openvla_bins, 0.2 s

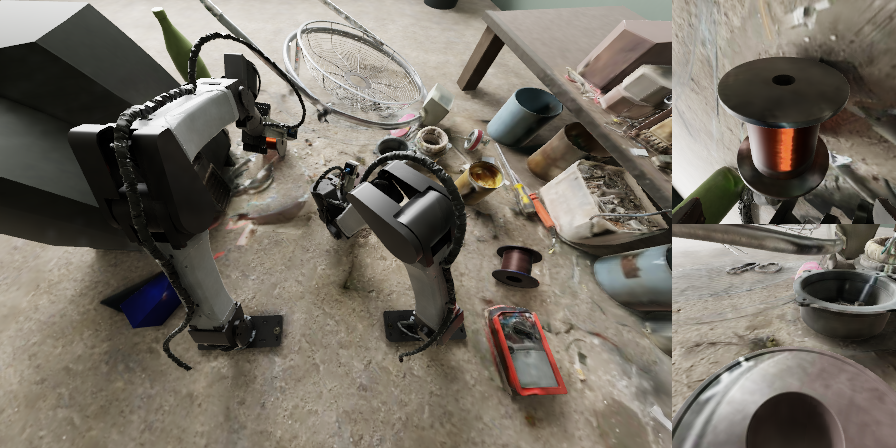R 61 -150 631, 44 -72 54, 89 42 -17, 92. L -234 -285 599, -14 -17 98, -13 98 15, 93. Camera 551, 1 -41 -91

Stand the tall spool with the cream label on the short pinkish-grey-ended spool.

128 128 128 127 128 128 254 128 128 128 128 128 128 255
